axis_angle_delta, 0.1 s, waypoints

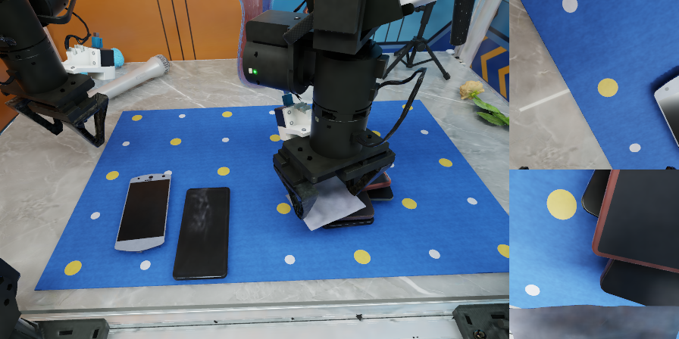R 150 -67 82, -7 -2 -100, 42 -91 -1, 78. L 278 297 110, 6 0 -100, -41 -91 -2, 80. Camera -108 26 392, 72 0 -70, -3 -100 -3

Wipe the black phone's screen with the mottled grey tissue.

right position: -0.6 2.0 1.0; rotation: 0.17 -0.11 -0.98 5.9; gripper: 6.7
left position: 0.6 -0.3 -0.3; rotation: -0.87 -0.16 -0.47 1.6; gripper: 7.9
